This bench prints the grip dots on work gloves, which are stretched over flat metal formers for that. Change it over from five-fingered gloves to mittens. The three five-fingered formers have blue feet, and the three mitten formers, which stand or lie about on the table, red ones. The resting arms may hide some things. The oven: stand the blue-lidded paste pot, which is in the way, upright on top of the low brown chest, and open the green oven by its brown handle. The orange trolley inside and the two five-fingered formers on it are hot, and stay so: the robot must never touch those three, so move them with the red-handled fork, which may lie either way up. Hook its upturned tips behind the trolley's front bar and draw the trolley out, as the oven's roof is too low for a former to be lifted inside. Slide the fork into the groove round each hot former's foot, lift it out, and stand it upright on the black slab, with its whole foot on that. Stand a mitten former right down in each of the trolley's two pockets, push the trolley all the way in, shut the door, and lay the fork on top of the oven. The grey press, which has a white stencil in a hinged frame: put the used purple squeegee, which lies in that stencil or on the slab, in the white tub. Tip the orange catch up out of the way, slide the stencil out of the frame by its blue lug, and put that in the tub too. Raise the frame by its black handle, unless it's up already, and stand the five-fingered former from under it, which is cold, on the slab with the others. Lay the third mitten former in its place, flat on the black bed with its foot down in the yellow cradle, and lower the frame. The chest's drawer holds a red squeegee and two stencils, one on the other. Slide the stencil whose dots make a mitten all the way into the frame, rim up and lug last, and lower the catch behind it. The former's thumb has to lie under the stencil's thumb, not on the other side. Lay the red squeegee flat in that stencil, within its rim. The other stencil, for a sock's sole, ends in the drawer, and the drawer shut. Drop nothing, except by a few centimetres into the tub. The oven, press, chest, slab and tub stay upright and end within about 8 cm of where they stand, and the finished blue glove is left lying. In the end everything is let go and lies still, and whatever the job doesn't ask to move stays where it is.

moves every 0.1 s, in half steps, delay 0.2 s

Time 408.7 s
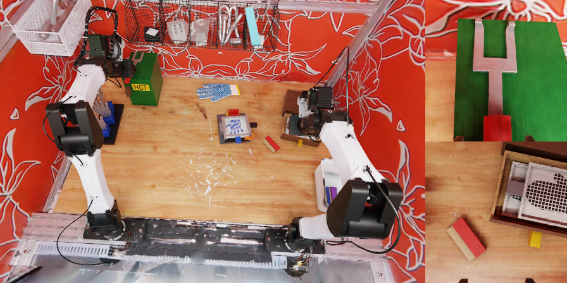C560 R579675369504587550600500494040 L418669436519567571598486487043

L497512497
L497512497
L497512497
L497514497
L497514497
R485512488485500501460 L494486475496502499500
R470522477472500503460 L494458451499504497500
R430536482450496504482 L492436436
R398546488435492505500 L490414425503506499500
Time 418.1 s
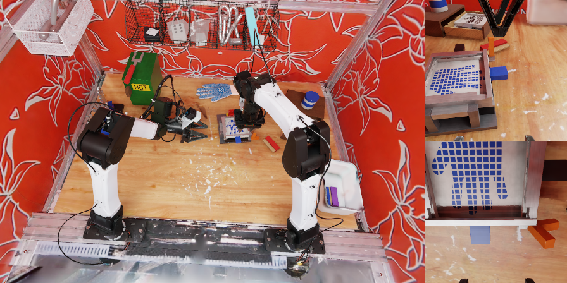C560 R533687373499600503600501508039 L498692374597525497497501400043

R487536494494500498500
R491538490492500497500
R489536488492498497500
R493534489492500497500
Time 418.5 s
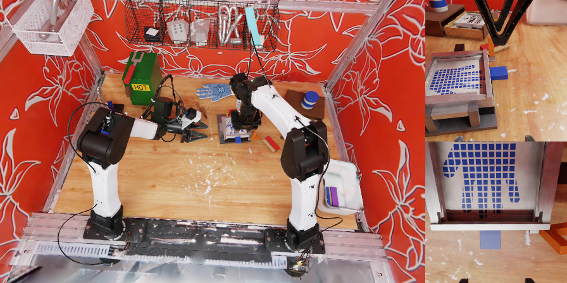C560 R531689373498600504600501508039 L498692374597525497497501400043

R497532490492502497500
R500528494492502497500
R500528494492502497500
R500526494492502497500
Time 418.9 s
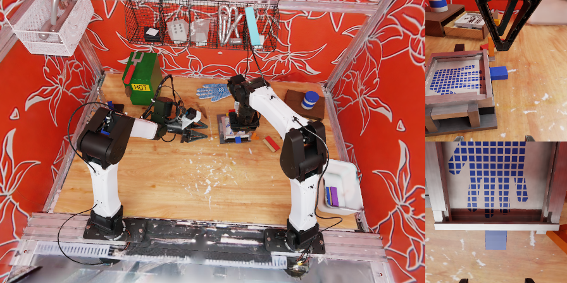C560 R530690372499600503600501509039 L498692374597525497497501400043

R500526494492502497500
R500526494492502497500
R500526494492502497500
R500526494492502497500
R500522494494502498500
R500514494
R501506498
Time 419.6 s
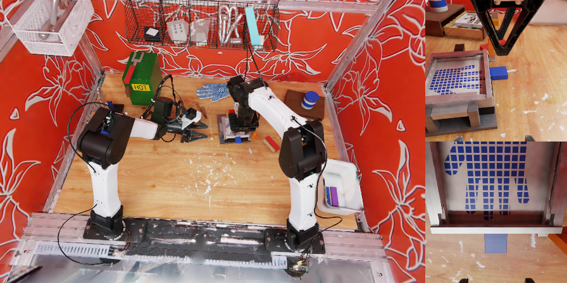C560 R530691372499600502600501509039 L498692374597525497497501400043

R500500500
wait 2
R495518507504500501500
R494532513506500502500
R494534513506500502500
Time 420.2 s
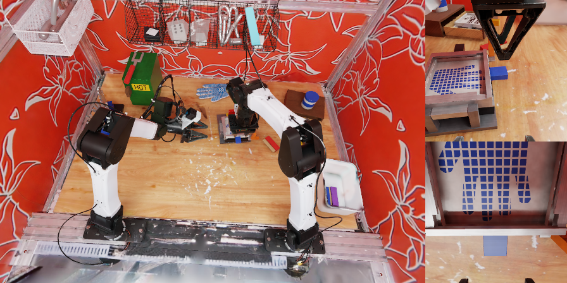C560 R530693372500600500600500508039 L498692374597525497497501400043

R494532513505500504500
R494530511
R496528505
R499526504
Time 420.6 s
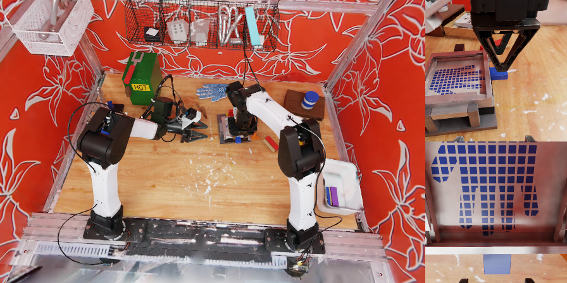C560 R529698372499600502600501508039 L498692374597525497497501400043

R498518506
R499514504500500500500
R500514500
R504516495496500499500
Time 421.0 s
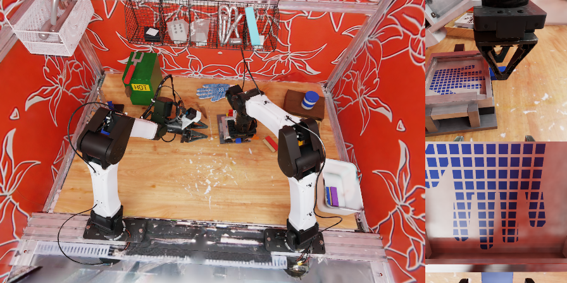C560 R529702372499600502600501508039 L498692374597525497497501400043

R505516493
R502512494
R501508496
R501504498
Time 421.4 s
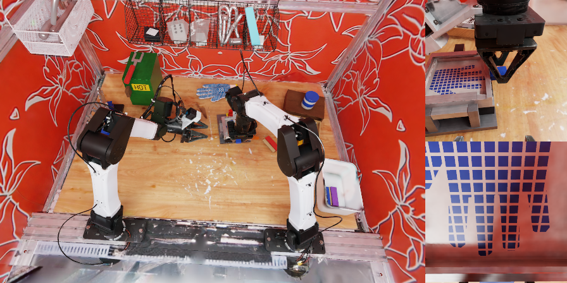C560 R530704372500600501600500508039 L498692374597525497497501400043

hold
hold
R500502500498500499495
R500502500498500499495
R500502500498500499495
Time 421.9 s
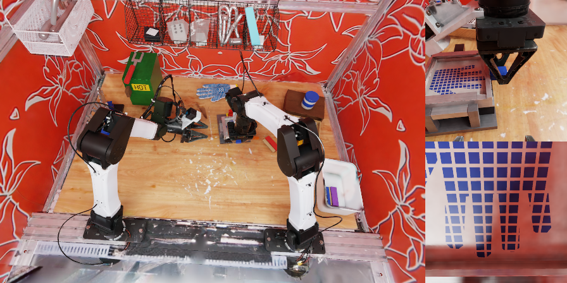C560 R530704371500600501600500508039 L498692374597525497497501400043

R500500500500500500495
R500496500500500500495
R500496500500500500495
R500496500500500500495
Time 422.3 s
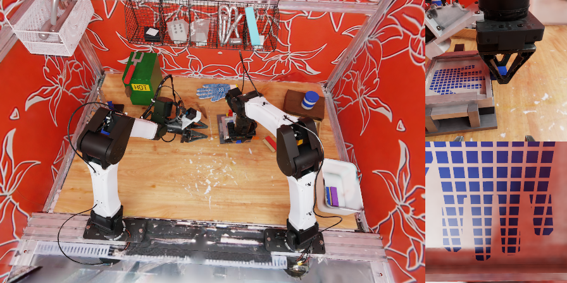C560 R530705371500600500600500508032 L498692374597525497497501400043

R500496500500500500495
R500496500500500500495
R500496500500500500495
R500496500500500500495
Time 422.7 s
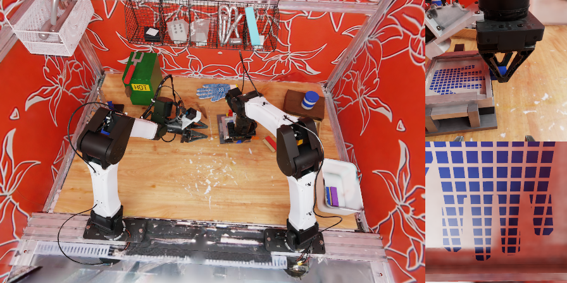C560 R530705371500600500600500508025 L498692374597525497497501400043

R500496500500500500495
R500496500500500500495
R500496500500500500495
R500496500500500500509
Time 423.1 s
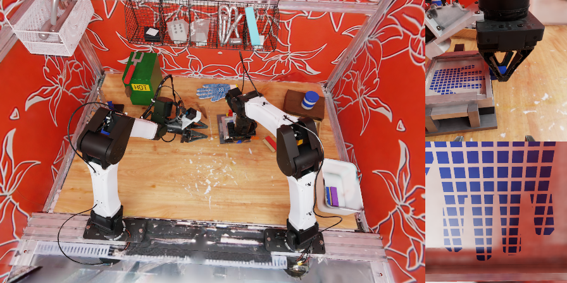C560 R530705371500600500600500508022 L498692374597525497497501400043

hold
hold
hold
R499500504
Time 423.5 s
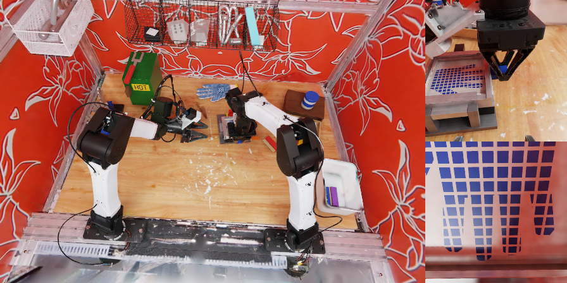C560 R530705371500600499600500508022 L498692374597525497497501400043

R499500504
R499500504
R499500504
R499500504
R499500504
R499500504
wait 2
R496492499508502503500
R494484494513502505500
R496486475513502506500
R499484460509502505500
R498484468507500505500
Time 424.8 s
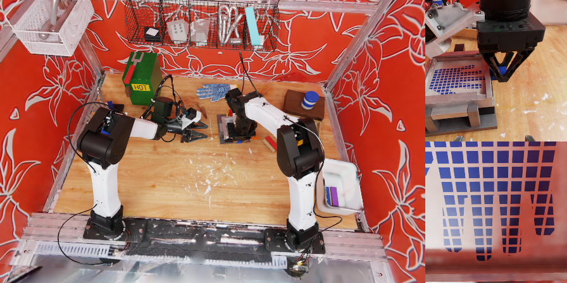C560 R530705371500600502600500508022 L498692374597525497497501400043

R499484472505500504500
R500486475
R502486471
R502484471502500501500
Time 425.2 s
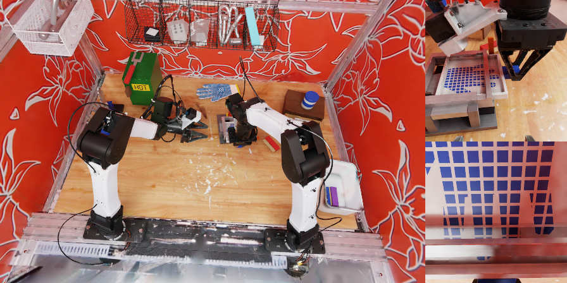C560 R530705366500600503600500508022 L498692374597525497497501400043

R502486477
R502486482
R501486484
R500484487
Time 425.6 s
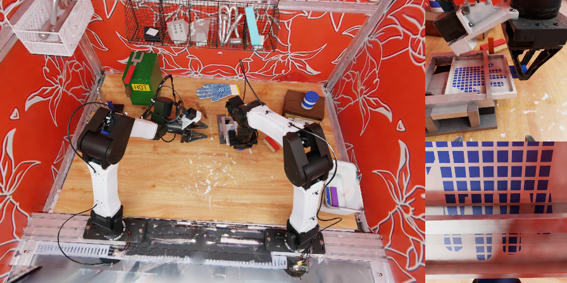C560 R530705363500600503600500507022 L498692374597525497497501400043

R502490488499498502500
R505496487498498499500
R505500485496498499500
R507500486
R505500485
R505500485
R505500485
R505500485
R505500485
R505500487
R506500487
R504498489
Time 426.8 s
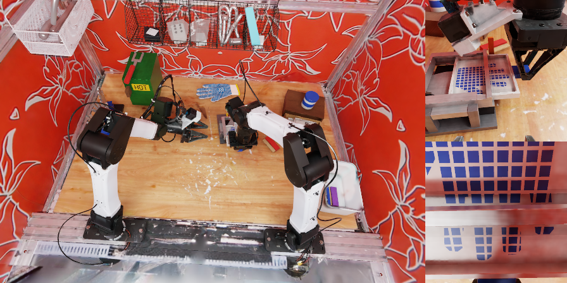C560 R530705362500600502600500507022 L498692374597525497497501400043

R504498489
R504498489
R504498489
R504498489
R504498489
R504498489
R503498491
R502498494
R503498497
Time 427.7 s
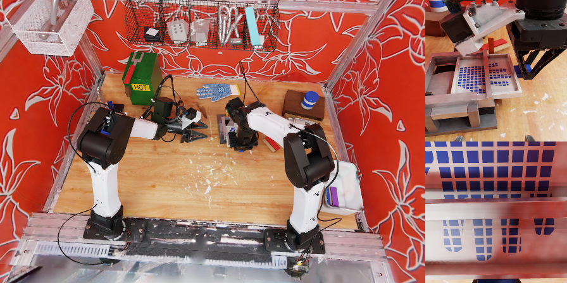C560 R531705361500600502600500507022 L498692374597525497497501400043

hold
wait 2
R500496483501500503500
R495492471502500505500
R495492473504502506500
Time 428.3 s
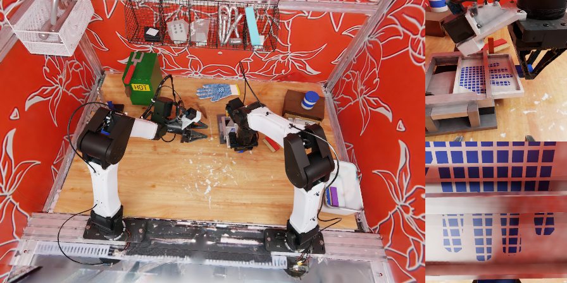C560 R531705360500600501600500508022 L498692374597525497497501400043

R493492483505502504500
R492494493507504505500
R493494495507504505500
R492494499507504505500
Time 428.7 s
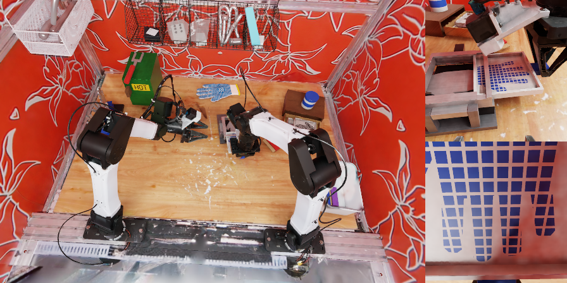C560 R532705353500600498600500510022 L498692374597525497497501400043

R491494501507504505500
R490494503507504505500
R489494507509504505500
R489494513509504505500
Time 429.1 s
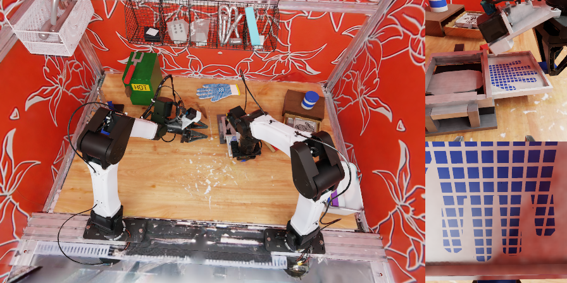C560 R532705350501600498599500510022 L498692374597525497497501400043

R492498518508504503500
R495502521506504500500
R495502521506504500500
R493502521506504502500
